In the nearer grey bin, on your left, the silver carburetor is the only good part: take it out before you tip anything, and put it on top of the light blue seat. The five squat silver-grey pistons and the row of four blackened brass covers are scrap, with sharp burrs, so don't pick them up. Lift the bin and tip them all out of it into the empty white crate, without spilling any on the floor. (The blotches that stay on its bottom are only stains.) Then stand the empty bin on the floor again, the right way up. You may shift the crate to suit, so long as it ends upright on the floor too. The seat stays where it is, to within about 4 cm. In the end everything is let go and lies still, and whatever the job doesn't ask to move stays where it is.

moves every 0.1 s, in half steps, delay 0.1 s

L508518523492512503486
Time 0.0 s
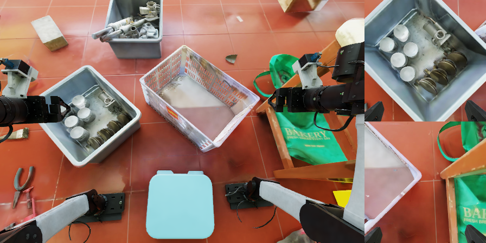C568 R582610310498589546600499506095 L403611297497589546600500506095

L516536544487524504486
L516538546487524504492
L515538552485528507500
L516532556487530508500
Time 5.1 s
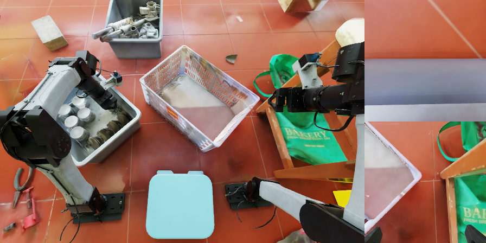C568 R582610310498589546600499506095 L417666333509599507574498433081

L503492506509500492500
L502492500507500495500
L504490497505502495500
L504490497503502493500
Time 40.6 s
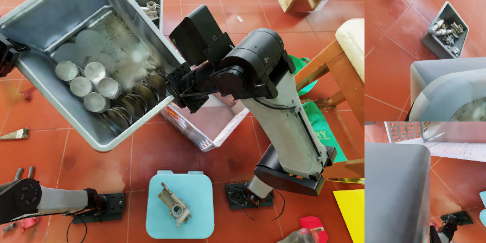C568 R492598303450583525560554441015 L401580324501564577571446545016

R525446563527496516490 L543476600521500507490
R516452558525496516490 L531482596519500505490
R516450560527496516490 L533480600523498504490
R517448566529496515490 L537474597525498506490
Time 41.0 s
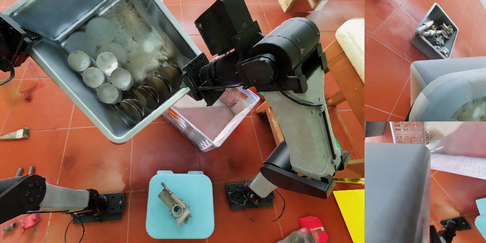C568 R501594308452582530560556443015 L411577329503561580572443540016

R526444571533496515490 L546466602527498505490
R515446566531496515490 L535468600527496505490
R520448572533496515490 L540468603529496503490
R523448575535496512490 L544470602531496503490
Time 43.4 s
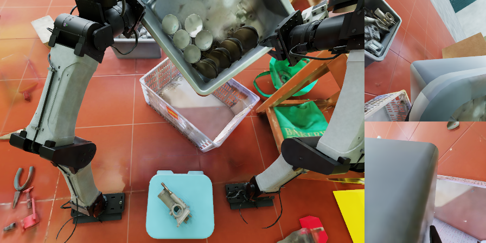C568 R557584340470573562565563457016 L469581371527531591560420510016

R521430626562498485490 L530446604563488477490
R515416621568500482490 L525434601569488474490
R504410607570502482490 L515426591573488473490
R497398588574504481490 L509414578574490471490
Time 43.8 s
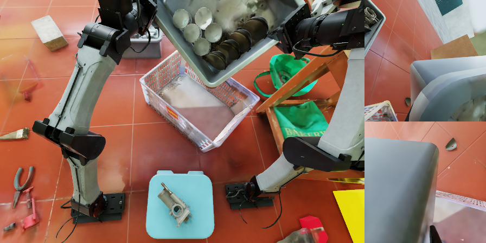C568 R564583347479568570569561461016 L477584382533519592553415499016

R491390566578506481490 L506404562580492468490
R487380553584508480490 L503394552584494467490
R479384544586508479490 L495392541588492467490
R473390541588508479490 L485396533587492465490
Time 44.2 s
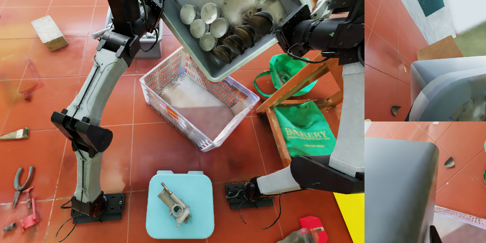C568 R566581348491559580572560464016 L483585390541503591544412483016

R465400534586506481490 L475400520587490465490
R458408529586504483490 L465402510587488465490
R454416518587504485490 L456398491588486467490
R453420508589504489490 L447394475590486466490
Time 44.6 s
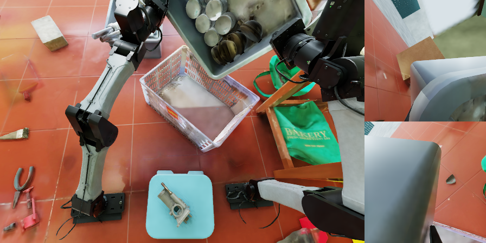C568 R565581344502542591575559471016 L486584395549482585533413463016

R453416496590506493490 L439380454592484468490
R453412484592506494490 L435372438594484468490
R458406493581504496490 L437380440582482470490
R461414486579504499490 L437384430580482470490
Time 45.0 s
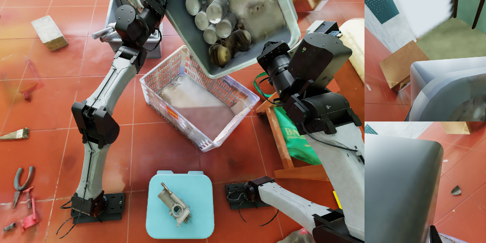C568 R561584340507523597577560480016 L486580394551462577526421444016

R462424482575504499490 L437396428576482471490
R467432483569504502490 L441410429570484472490
R471434485563504503490 L444418430564484473490
R476434488557502502490 L446428434560484472490
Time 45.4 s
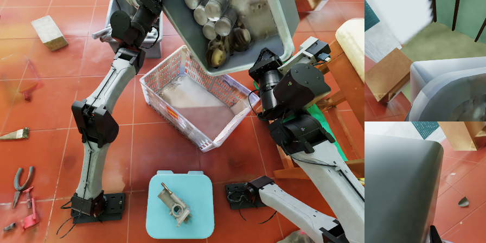C568 R558584335510504599579560490016 L483573390552447568522432430016

R478440488553502503490 L448436436554484473490
R482444489549502504490 L453444441550484473490
R484450491544502507490 L456454445545484476490
R485456492540502509490 L459458448543484477490
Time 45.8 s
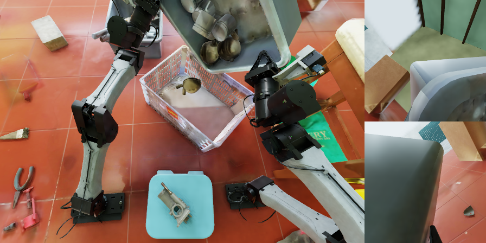C568 R557583332510492599581558496016 L482568385550438560519440422016

R486464492538502510490 L462466454539484479490
R488470492537502512490 L462468456535484480490
R489480498529502515490 L470480467530486483490
R493490505521502519490 L474494480520486486490
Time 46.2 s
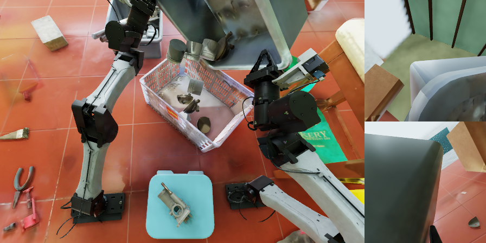C568 R555579329509481598584554503016 L479563380546428553517449416016

R496502513516502522490 L480506491514486489490
R497512517512502524490 L484514499511486492490
R497516519510502525490 L486520502507486493490
R497520521509502527490 L489524506505488495490
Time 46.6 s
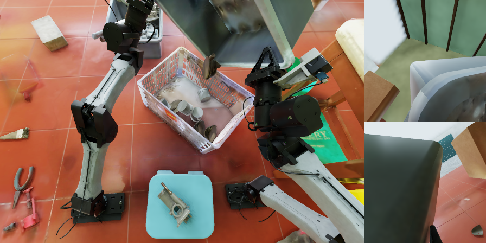C568 R555575327508475597586551506016 L477559378543424549516453413016

R498526523505502528490 L490532512503488495490
R498532523503502528490 L493542517499488496490
R498534525500502526490 L493548521499490496490
R498536525500502526490 L494548523497490496490
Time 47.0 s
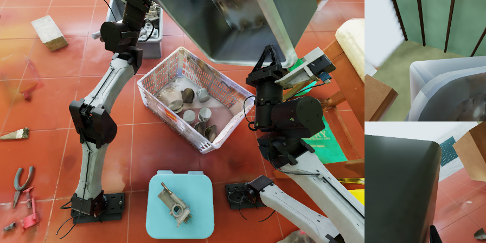C568 R555574327507473596586551508016 L477556376542422547516456412016

R498536525500502526490 L494548523497490496490
R498536525500502526490 L494550523497490496490
R498536525500502526490 L494548523497490496490
R498536525500502526490 L494550523497490496490
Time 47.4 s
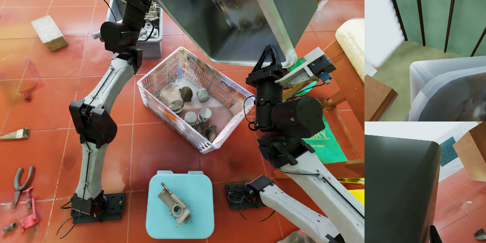C568 R555574327507473596586551508016 L477556376542422547516456412016

R496534525500502526490 L494550525497490496490
R496530523500500524490 L494550525495490497490
R495526519499498520490 L496552527495492495490
R494522515499496516490 L498552527493494493490
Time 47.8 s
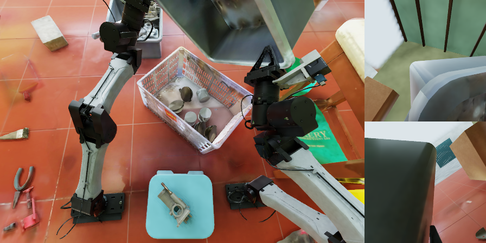C568 R555576328511472595583555506016 L476556375542422546518458411016

R492520514498496514490 L498552527493494493490
R492520514498496514490 L499552529493494493490
R492520514498496514490 L499552529493494493490
R492520514498496514490 L499552529493494493490
R492520514498494514490 L497552529493494493490
R492518514498494514490 L499552529493494493490
R492520515498494514490 L497552529493494493490
R492520515498494514490 L497552529493494493490
R492520514498494514490 L497552529493494493490
R500500500500500500490 L500500500500500500490
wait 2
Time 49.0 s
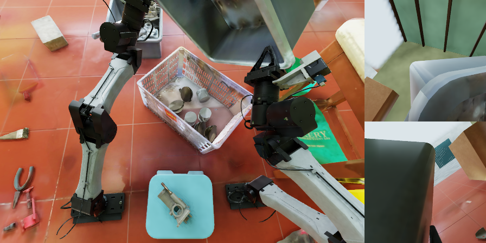C568 R555576328512472595583555506016 L476555375542421545518458411016

hold
R499504504 L499506504
R499506504 L499506504
R499504504 L499506504
R499504504 L499506504
R499504504 L499506504
R499504504 L499506504
R497506505 L499506504
R497504505 L499506504
R499504504 L499506504
R499504504 L499506504
R499504504 L499506504
R497504505 L499504504
R499504504 L499506504
R499504504 L499504504
R499504504 L499504504
R497504505 L499504504
R497504505 L499506504
R499504504 L499506504
R499504504 L499504504
R497504505 L499504504
R497504505 L499504504
R497504505 L501504504
R499504504 L499504504
R497504505 L499504504
R497504505 L501504504
R499504504 L501504504
R499504504 L499504504
R497504505 L499504504
R497504505 L499504504
R497504505 L501504504
R499504504 L501504504
R497504505 L501504504
R499504504 L499504504
R499504504 L499504504
R499504504 L501504504
R497504505 L501504504
R497504505 L501504504
R473506509491492506490 L474506504489494504490
R451506512481486509490 L448510505479488510490
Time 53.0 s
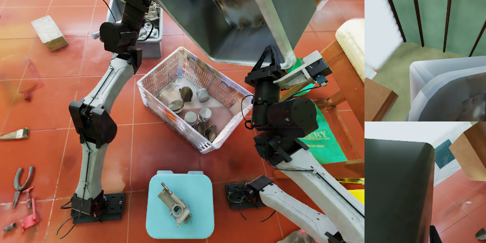C568 R555575327512472595583555506016 L476555375542421545518458411016

R427504514472482513490 L421508503470482513490
R415494512468478514490 L411496499466478514490
R436496507475482510490 L436498503471482511490
R436510507471482511490 L439510510467482512490
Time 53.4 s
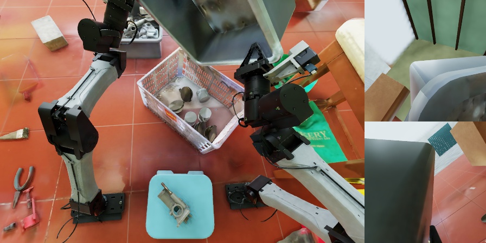C568 R545575330506484599579561505016 L464555373542430557528450418016

R430522508465480510490 L436528519459480511490
R434524507467482508490 L441536524461482509490
R425522503467480508490 L432532516459480509490
R422524493465480508490 L429534512457478509490
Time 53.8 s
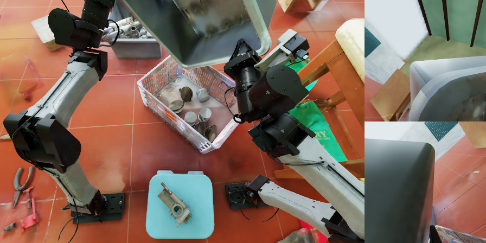C568 R537575331500497600575566502016 L454555371542441568537442427016

R424524493466480506490 L433538511459478507490
R421526489466478506490 L430542504459478507490
R424530483464478504490 L429550502459478507490
R420532481464478504490 L425558499456478505490
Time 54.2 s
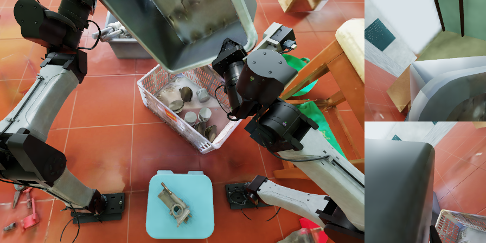C568 R527575331493510599571571498016 L443555368541453578545436438016

R417532478464478504490 L421556491456476505490
R418536471464478504490 L420560485457476507490
R422536469464478504490 L424562484457476507490
R423540466464478504490 L424564483457478507490
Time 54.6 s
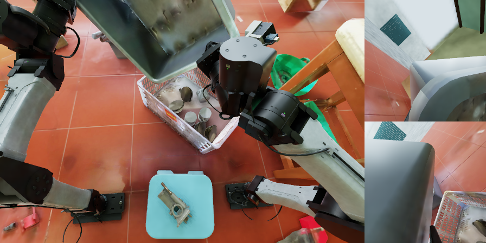C568 R516577329486524596568573492016 L430558363537467587552430451016

R423542464464478504490 L424568481457478507490
R425544462464478504490 L425572478458478505490
R426548458464478504490 L427576476458478505490
R427550454464480504490 L429578474458478505490
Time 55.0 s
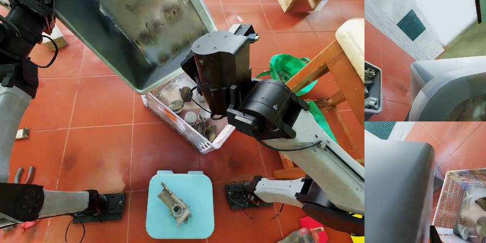C568 R506580325478536590565575486016 L418562356532482593558426466016

R429550453466480504490 L431578473458480505490
R429550451466480504490 L428580470458480505490
R428552447466480504490 L428584468458480505490
R430552447466480504490 L430586467458480505490
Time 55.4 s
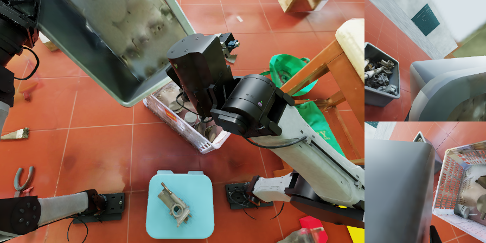C568 R496586321471547583563575479016 L408568349527496596563425479016

R432556447466482502490 L429590465458480505490
R434556444466482502490 L431594465458480503490
R436556444466482502490 L431594465460482503490
R436556444466482502490 L433596463460482503490
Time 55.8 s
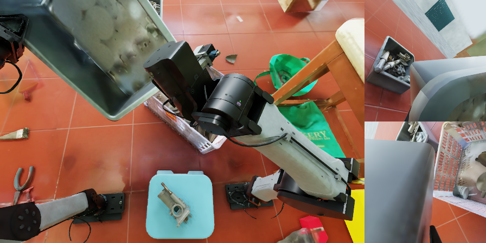C568 R487592315466557575562574472016 L398575341522510597566425493016

R435556442466482502490 L433598463460482503490
R439556441466482502490 L434596460460482505490
R441556439464484502490 L436598460458484503490
R443554437464484502490 L438600458458484503490
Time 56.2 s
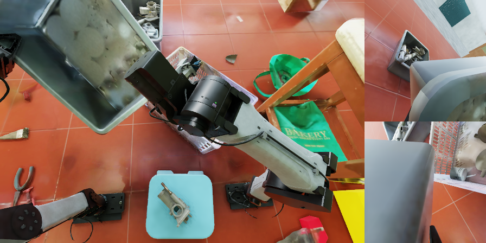C568 R479599310462566565561571465016 L389583334517523596567426506016

R445552436464486502490 L442598457458486503490
R447552436464486502490 L444600457456488503490
R450550435464486500490 L444604455454488502490
R453548439464486500490 L448604458456492501490
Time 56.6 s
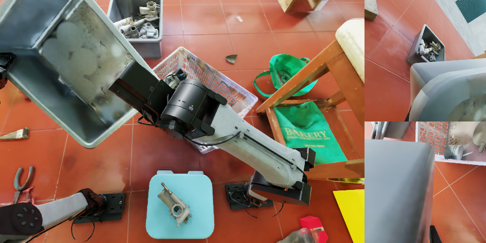C568 R471606303458574553562566456016 L380593327511536593568429520016

R454552443464488500490 L449610462453492500490
R454556445462488500490 L451616464451494498490
R456554447464488500490 L453616463451496498490
R459554450463488498490 L455618461451494498490
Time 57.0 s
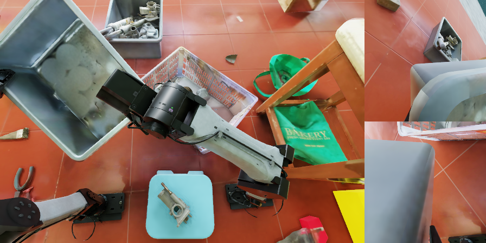C568 R463614297457581540562559448016 L372603320507550587568434532016

R461554452461488498490 L456620459451494496490
R464552453463488498490 L459620460451496496490
R467556459463488498490 L463624462450496494490
R469558463461488498490 L467628461448498495490
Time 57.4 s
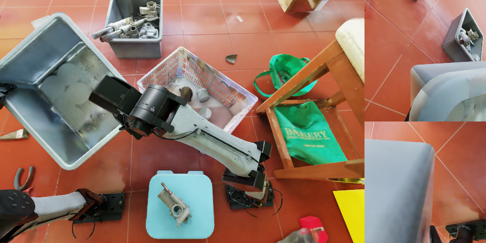C568 R457622293456586525563550441016 L365614316504562578567440544016

R472556466463488498490 L469624461450496494490
R474560466463486498490 L473628460450496492490
R479564471463484498490 L477634459450496492490
R483568474465484498490 L483636460450498490490
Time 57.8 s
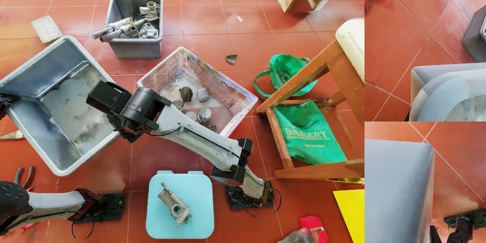C568 R451631289455589511563541434016 L359626312501573569567448554016

R484574478465484498490 L485642460450496490490
R483578483465484498490 L485646460450496490490
R487570484467484499490 L487634460454496490490
R486576490472484501490 L488634464456496491490
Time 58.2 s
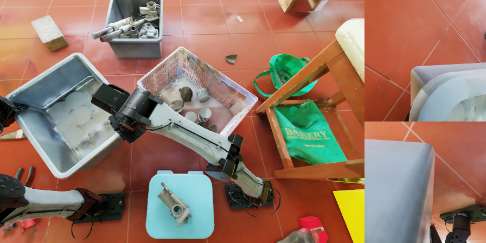C568 R448640288456590498565531430016 L355640310500582558565456562016

R489578494474484500490 L490630467460496491490
R495560495480484501490 L497610470466496490490
R498560498482484501490 L499608472468496491490
R502558500484486501490 L505602473470496491490
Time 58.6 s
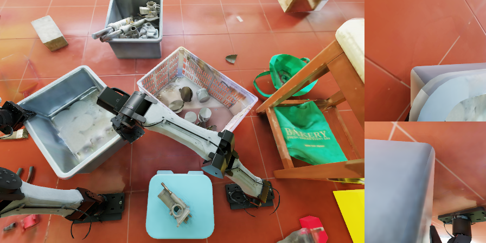C568 R445650288456589489566524429016 L352651308500587550564462566016

R504550499486486500490 L508594474472498491490
R504550499486486500490 L508594476472498491490
R504544499488486500490 L510588476472498491490
R508542499488486500490 L512586476472498491490
